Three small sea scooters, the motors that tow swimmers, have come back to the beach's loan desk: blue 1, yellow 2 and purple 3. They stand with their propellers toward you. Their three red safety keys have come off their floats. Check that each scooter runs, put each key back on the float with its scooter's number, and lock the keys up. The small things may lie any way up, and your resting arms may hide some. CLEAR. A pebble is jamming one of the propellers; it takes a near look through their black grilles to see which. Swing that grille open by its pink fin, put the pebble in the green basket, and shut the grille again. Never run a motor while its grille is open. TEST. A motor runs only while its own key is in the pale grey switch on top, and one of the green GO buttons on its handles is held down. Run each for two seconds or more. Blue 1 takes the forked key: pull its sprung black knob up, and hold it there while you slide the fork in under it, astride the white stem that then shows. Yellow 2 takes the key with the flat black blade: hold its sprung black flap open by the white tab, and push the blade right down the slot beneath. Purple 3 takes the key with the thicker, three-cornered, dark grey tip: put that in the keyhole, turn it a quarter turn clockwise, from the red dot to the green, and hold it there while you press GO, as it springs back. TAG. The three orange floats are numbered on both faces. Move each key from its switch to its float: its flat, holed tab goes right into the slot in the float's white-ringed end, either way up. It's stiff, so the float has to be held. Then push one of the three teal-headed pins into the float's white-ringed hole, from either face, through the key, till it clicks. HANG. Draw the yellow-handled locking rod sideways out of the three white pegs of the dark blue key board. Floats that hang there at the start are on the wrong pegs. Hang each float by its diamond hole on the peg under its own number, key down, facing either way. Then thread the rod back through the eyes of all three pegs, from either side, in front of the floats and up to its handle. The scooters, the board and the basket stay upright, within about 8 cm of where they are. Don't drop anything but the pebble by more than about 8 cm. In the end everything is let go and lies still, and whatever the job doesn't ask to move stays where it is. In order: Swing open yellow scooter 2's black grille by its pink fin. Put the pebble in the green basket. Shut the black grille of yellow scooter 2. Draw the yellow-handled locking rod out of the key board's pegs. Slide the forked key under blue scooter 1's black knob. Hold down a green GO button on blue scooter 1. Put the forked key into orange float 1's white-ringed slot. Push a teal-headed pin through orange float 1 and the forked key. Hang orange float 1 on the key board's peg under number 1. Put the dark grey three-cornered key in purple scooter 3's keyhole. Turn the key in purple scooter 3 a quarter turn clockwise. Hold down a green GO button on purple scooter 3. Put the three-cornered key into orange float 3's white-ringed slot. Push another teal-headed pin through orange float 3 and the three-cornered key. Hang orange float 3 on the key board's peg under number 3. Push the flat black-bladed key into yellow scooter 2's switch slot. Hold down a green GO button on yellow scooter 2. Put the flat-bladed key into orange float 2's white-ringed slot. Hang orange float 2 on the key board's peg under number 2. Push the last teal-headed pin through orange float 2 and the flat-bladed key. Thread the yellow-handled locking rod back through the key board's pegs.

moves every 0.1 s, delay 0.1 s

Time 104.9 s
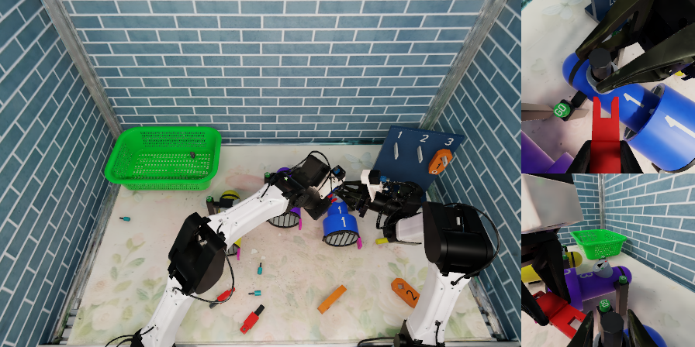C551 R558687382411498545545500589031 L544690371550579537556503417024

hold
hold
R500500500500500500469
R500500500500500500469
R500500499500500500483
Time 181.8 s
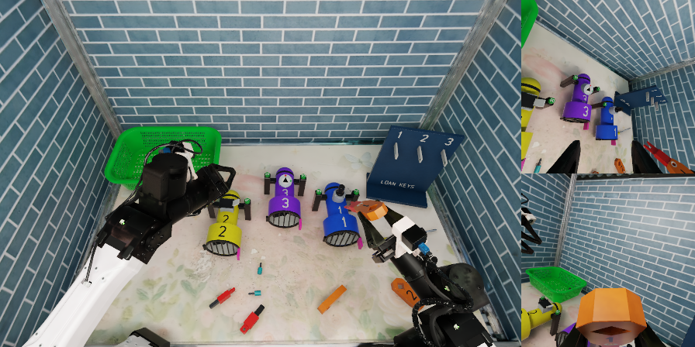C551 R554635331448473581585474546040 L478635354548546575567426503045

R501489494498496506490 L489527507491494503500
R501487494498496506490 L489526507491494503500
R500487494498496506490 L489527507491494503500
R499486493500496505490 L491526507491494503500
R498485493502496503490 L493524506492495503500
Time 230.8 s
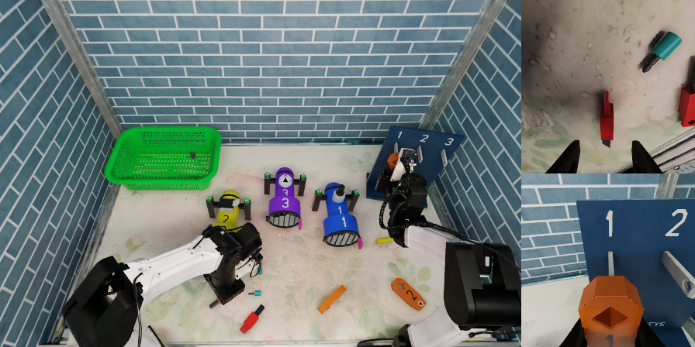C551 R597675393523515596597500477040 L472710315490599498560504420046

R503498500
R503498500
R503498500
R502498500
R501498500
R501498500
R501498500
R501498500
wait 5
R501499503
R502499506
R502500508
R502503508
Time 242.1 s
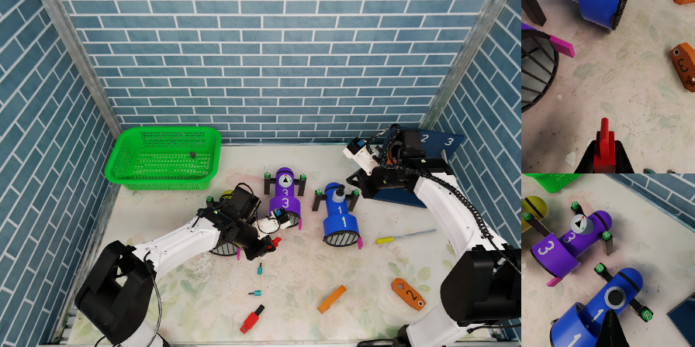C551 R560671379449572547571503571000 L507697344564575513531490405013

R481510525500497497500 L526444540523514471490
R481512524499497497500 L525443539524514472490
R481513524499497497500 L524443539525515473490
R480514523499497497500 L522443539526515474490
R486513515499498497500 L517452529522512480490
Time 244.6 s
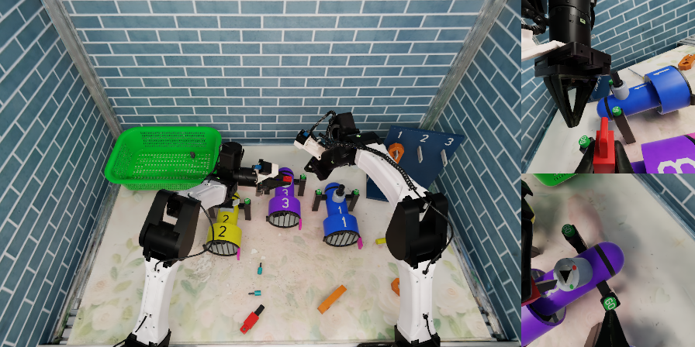C551 R536686400449579534557501582000 L519684388599510500496537407013

R496514503499500496500 L497493507507501497490
R497513501499500496500 L497491506507501497490
R498512502499500497500 L497491505507500497490
R498512502499500497500 L498491505507500497490
R498512502499500497500 L498492505507500497490
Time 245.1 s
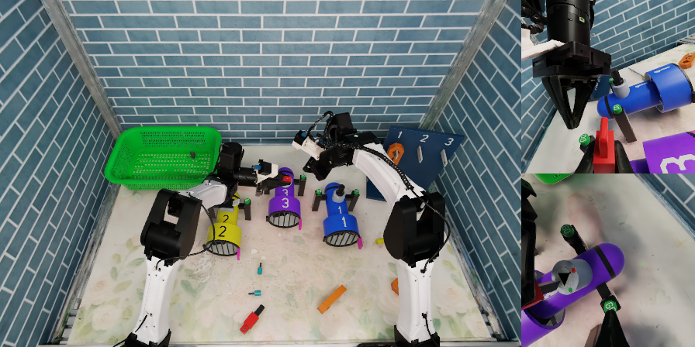C551 R535687401450580534557500582000 L519684389600510500496538407014

R498511501 L498493504506500498490
R498507501 L498495503504500498490
L499496501
L500498500
hold
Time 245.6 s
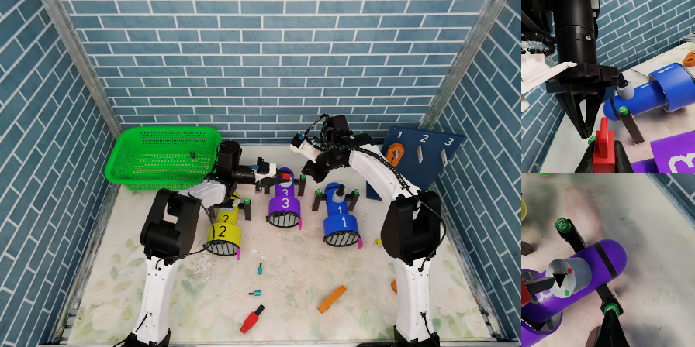C551 R535690401452581533557500582000 L519682390600507500497544410013

hold
L501502500
L501502500
hold
hold
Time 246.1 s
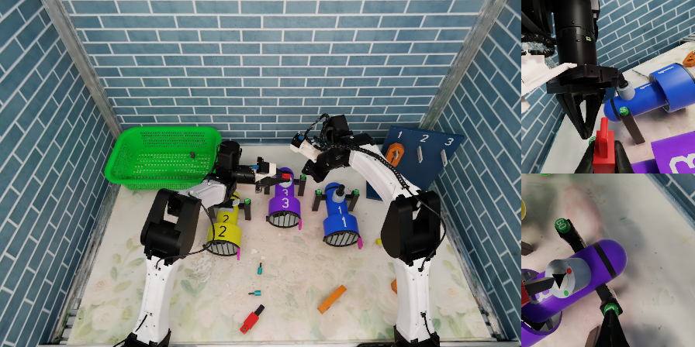C551 R535690401452581533557500582000 L519682390600507500497544410013

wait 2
L501502501
L501504502
L501504502
L501503501
hold
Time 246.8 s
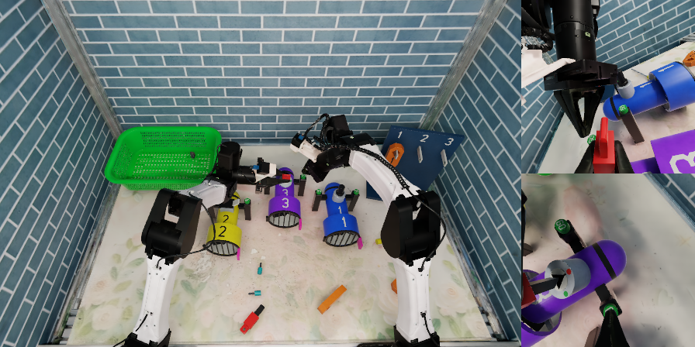C551 R535690401452581533557500582000 L519684391600507500497543410013

hold
hold
L501500501
hold
hold
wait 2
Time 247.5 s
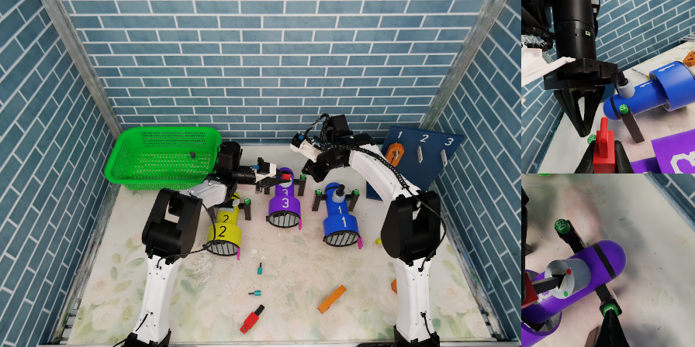C551 R535690401452581533557500582000 L519684391600507500497543410013

hold
L501501501
L500501501
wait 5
L501499500500500500490
hold
hold
hold
hold
L500501501
L500502501
L500503502
L500504502
L500504502499500501490
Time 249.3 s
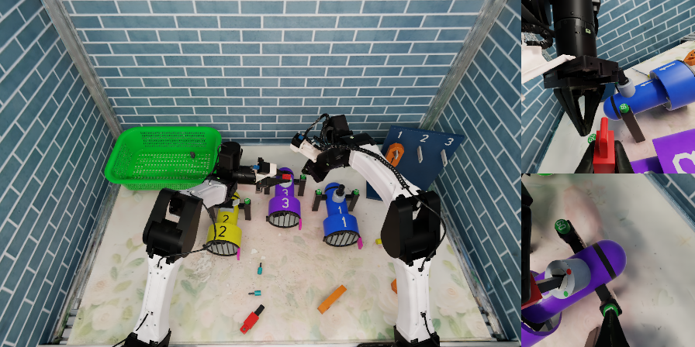C551 R535690401452581533557500582000 L519684392600507500497543410013

L499504502
L500504502
L499504502
L500504501
L500504501
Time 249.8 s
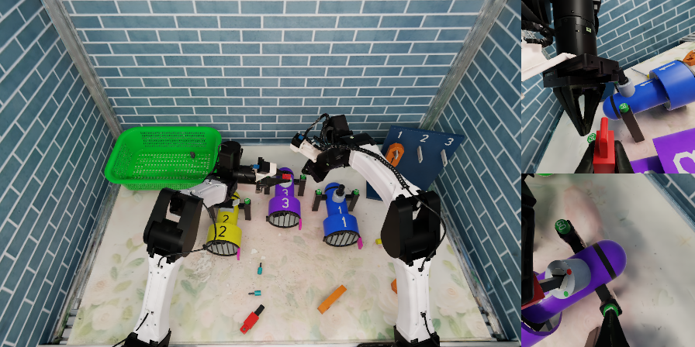C551 R535690401452581533557500582000 L519685392600507499496542409013

L500504501
L500504501
L500504501
L500504501
L500503501
L500504501
L500504501
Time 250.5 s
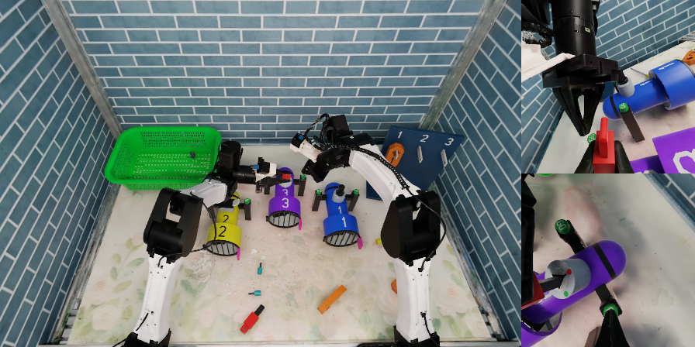C551 R535690401452581533557500582000 L519685392600507499496542410013

L500503500
L500503501
L500503501
L500503501
L500503501
L497496503503498499490
L495488505507497498490
L493481507510496497490
L491474509514495496490
L492485509510495498490
L493493510507495499490
L493497511505495499490
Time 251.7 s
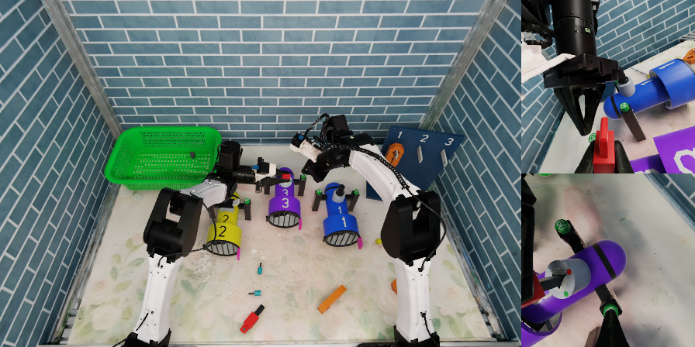C551 R535690401452581533557500582000 L519685392600507499496544410013

L495501508504496499490
L497504506503498499490
L497505505502498500490
L498508505
L499510505500498500490
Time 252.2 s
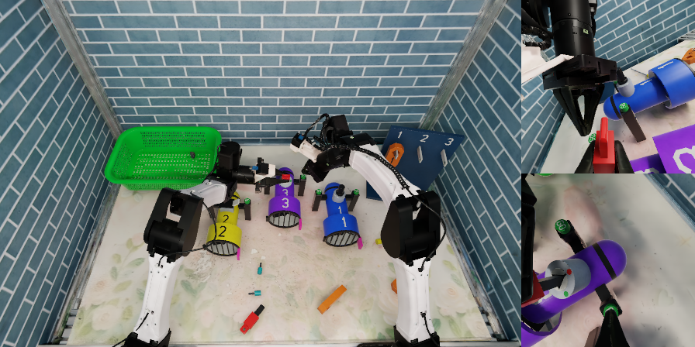C551 R535690401452581533557500582000 L519685392600506499496545411013

L499508502499500500490
hold
hold
hold
L500501500
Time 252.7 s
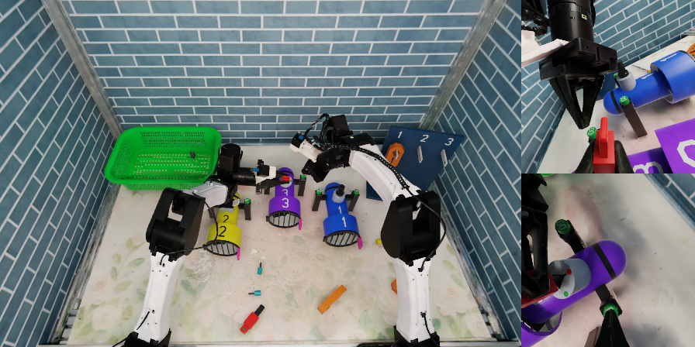C551 R535690401452581533557500582000 L519688393600507500497545411013

L502502500500500500490
L503503500
L505504500
L504503501
L502504502
L502504502
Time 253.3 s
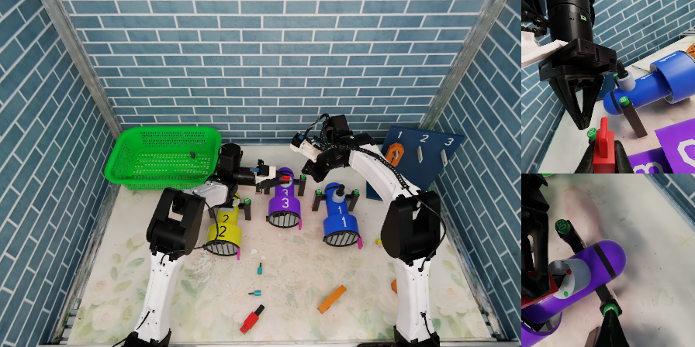C551 R535690401452581533557500582000 L519688393600506499496545411013

L502503503
L502503502
L502504502
L502504503
L502504503
L496497501501500500540
L490491499503502499540
L483490498503502499533
L477485496503504498505
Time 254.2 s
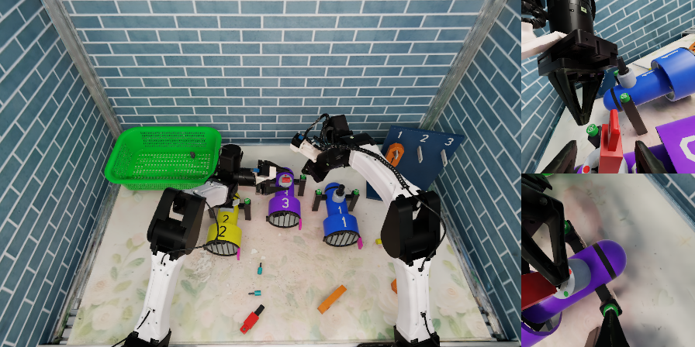C551 R535690401452581533557500582000 L519689394600507500497545411052

L472480494501503499500
L470475490500502499500
L480458481497498500500
L489436474497495501500
L497434478501497500500
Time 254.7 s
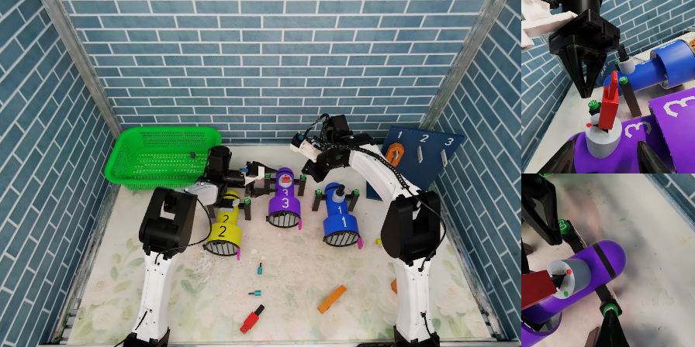C551 R535690401452581533557500582000 L510691394599510505501538408055

L501433481500492500500
L505446479494488502500
L510462478488483503500
L513464481488481503500
L513469487490478501500
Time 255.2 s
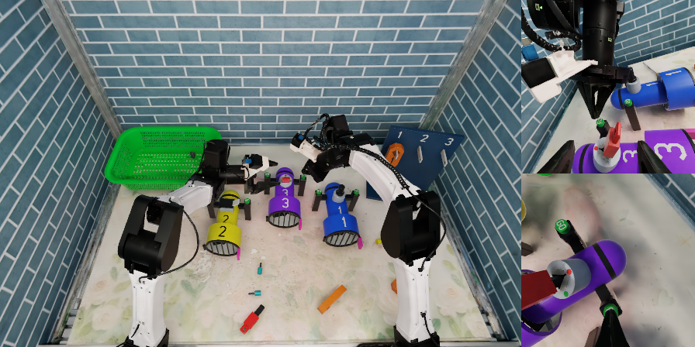C551 R535690401452581533557500582000 L511676389597516519513533406055

L512475492490476500500
L510480495491475499500
L510478498493474498500
L507476498494474497500
L505472498496473496500
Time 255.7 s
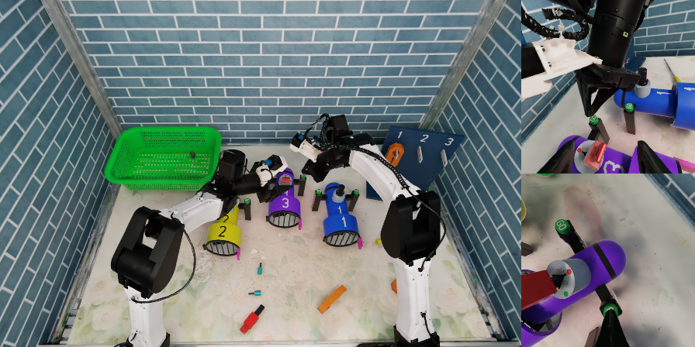C551 R535690401452581533557500582000 L518677385586528542538519410055

L501471498496473494500
L498471497496472494500
L495473497496472494500
L492473496496472494500
L489475496496472494500
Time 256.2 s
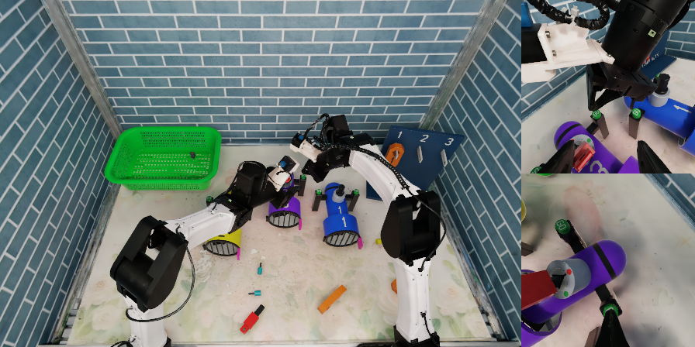C551 R535690401452581533557500582000 L522678384568535564564512425055

L487478496496472494500
L485480496496472494500
L484481497496472494500
L484483499496471494500
L484485501496471494500
